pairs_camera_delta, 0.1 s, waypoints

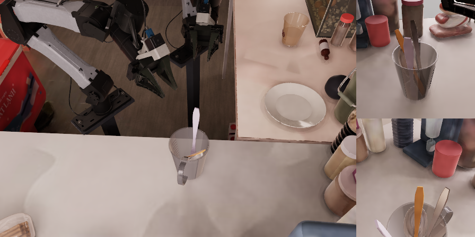R -26 -68 701, 61 78 -14, -76 52 -40, 36. L 64 -170 824, -17 91 -38, -98 -13 15, 35. Camera 777, -4 -62 -79

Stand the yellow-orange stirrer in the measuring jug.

R: position x=-4 y=-9 z=-11 rotation rx=-0.1 ry=+2.1 rz=+0.1 grip=-1 | L: position x=+0 y=+0 z=+0 rotation rx=+0.2 ry=+0.2 rz=+0.4 grip=+1
